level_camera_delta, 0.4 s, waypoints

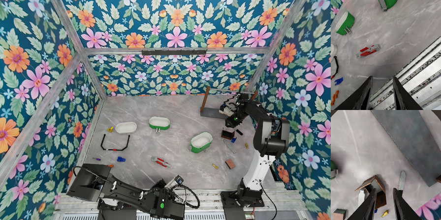R 408 816 537, -13 98 17, 77 -1 64, 35. L -5 812 177, 15 75 64, 67 41 -63, 40. Camera 888, -1 78 63, 100 1 0

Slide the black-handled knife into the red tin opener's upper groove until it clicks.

R584498467502506503499 L500500500500500500500
